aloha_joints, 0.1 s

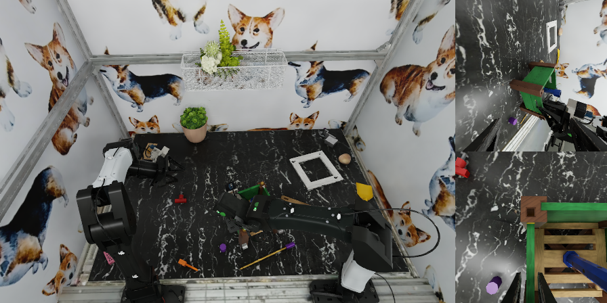R joints 64 99 75 -42 21 40, 226 32 118, 47 17 -87, 35 -94 0, 18. L joints 13 106 87 -76 60 11, 355 231 195, 13 -85 -51, 0 -51 86, 73. Camera -130 61 891, 64 -1 -76, -3 -100 -1
[0.224, 1.857, 1.517, -1.322, 1.043, 0.184, 0.78, 1.123, 1.736, 1.306, -0.739, 0.362, 0.703, 0.19]

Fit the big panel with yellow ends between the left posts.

[0.106, 1.784, 1.465, -1.207, 0.960, 0.215, 0.63, 1.146, 1.633, 1.356, -0.902, 0.369, 0.730, 0.18]
